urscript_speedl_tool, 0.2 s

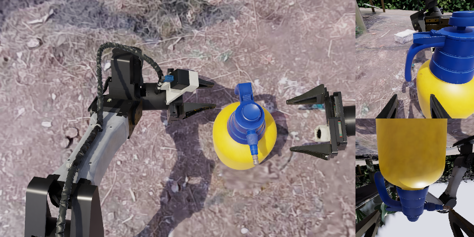R 152 725 133, -97 22 -2, -1 -10 -99, 93. L -15 741 203, 97 22 5, 6 -4 -100, 44. Camera 929, -11 97 20, 99 11 0

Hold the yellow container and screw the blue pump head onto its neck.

speedl(in_tool([0.000, 0.000, 0.000, 0.00, 0.00, 0.00]), a=5) # right
rq_move(1) # right
speedl(in_tool([0.010, -0.004, -0.006, 0.00, 0.03, 0.06]), a=5) # left
rq_move(134) # left
